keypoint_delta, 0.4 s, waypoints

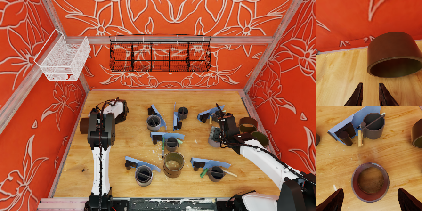R 330 781 454, 13 78 61, 97 3 -25, 83. L -358 823 511, -88 45 -16, -5 25 97, 25. Camera 894, 0 77 64, 100 0 0

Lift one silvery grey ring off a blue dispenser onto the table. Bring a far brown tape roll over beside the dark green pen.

R505493559526506478428509509 L475510496501501508500501499
